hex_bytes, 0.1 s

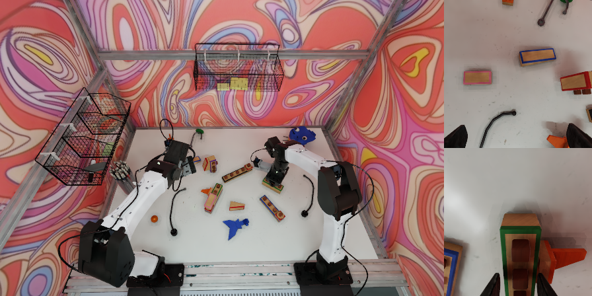R 242 844 479, 1 100 0, 57 0 82, 35. L -178 711 467, -12 79 59, 95 -8 30, 92. Camera 891, 0 78 63, 100 0 0

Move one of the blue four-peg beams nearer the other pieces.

800800800800800800A01800800800800800800000
